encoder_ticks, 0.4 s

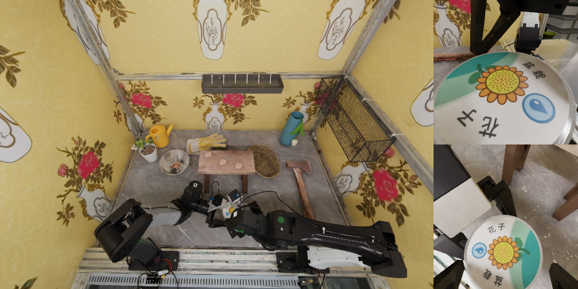R joints 78 69 60 -49 25 37, 134 -33 188, 52 37 -77, 56 -83 -2, 88. L joints -40 87 26 35 62 21, 149 -9 127, -24 -95 -20, -97 23 4, 72. Camera -95 25 890, 63 3 -77, 1 -100 -2
2935,2835,2730,1486,2335,2465,88,1596,3041,2342,2452,2756,2287,72

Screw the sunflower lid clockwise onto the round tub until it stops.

3021,2776,2743,1416,2395,2532,88,1636,2923,2272,2323,2628,2249,61
